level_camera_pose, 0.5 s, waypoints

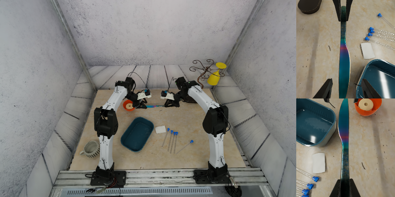R 127 707 547, -64 77 -1, 0 2 100, 15. L -23 691 541, 71 71 -2, 1 -3 -100, 45. Camera 871, 0 76 65, 100 1 0
R532677387436577499500502600015 L494673385571571498501497400045

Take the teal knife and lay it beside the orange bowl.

R532677387436577500500500600010 L500679386570572500501499400044
